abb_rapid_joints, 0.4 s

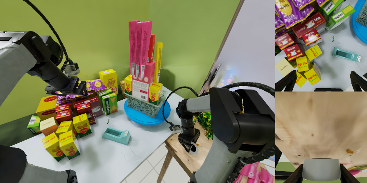R joints -5 99 54 -60 17 -42, 213 -298 32, -27 -28 -92, 65 -76 4, 61. L joints 13 78 97 -84 6 11, 278 273 309, 44 -1 -90, 0 -100 1, 93. Camera -74 -10 569, 83 1 -56, 2 -100 2
T_ROB_R: MoveAbsJ [-4.6,99.5,54.3,-60.0,17.5,-42.2], vmax, fine, tool0;
T_ROB_R: g_MoveTo 61.1;
T_ROB_L: MoveAbsJ [12.7,78.2,97.3,-83.7,6.3,10.9], vmax, fine, tool0;
T_ROB_L: g_MoveTo 93.2;

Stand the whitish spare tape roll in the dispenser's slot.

T_ROB_R: MoveAbsJ [-4.7,99.6,53.4,-60.6,16.0,-42.5], vmax, fine, tool0;
T_ROB_R: g_MoveTo 82.0;
